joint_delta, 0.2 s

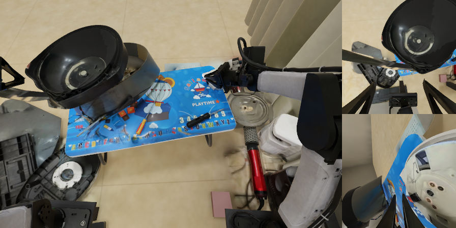R joints 5 127 81 -1 -40 55, 520 -157 45, 47 69 -56, -32 -46 -83, 11. L joints 13 78 99 -84 7 11, 277 354 304, 48 -1 -88, 1 -100 1, 92. Camera 60 -29 587, 47 2 -88, 4 -100 0

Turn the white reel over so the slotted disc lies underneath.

R509501504506477505501
